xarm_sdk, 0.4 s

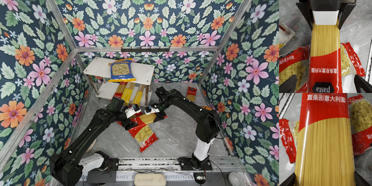R 275 -29 153, -21 53 -82, 94 34 -2, 76. L 227 100 217, 23 -64 -73, -94 -35 1, 92. Camera -108 60 897, 63 0 -78, 0 -100 -1
right.set_servo_cartesian([274.8, -29.1, 152.6, -178.3, -34.9, 108.8])
right.set_gripper_position(683)
left.set_servo_cartesian([227.4, 99.8, 216.5, 179.2, -43.1, -68.9])
left.set_gripper_position(830)

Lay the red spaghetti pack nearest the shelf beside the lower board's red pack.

right.set_servo_cartesian([269.2, -23.3, 165.7, -179.1, -37.9, 109.9])
right.set_gripper_position(322)
left.set_servo_cartesian([227.1, 101.0, 215.2, 179.1, -42.6, -68.6])
left.set_gripper_position(850)
